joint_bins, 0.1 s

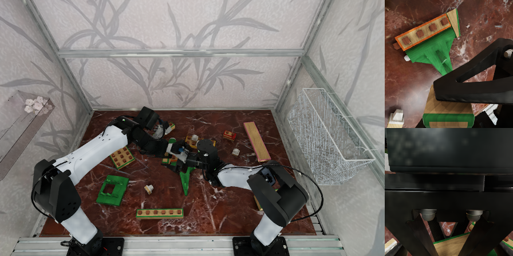R joints 38 96 43 41 -32 -22, 300 46 194, 32 93 -17, 93 -27 27, 82. L joints -31 98 87 -58 22 -15, 300 49 191, 8 -49 -87, -36 -82 43, 31. Camera -130 -57 876, 64 0 -77, 0 -100 -1

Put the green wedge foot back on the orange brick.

128 128 128 128 129 128 223 128 128 128 128 128 128 0
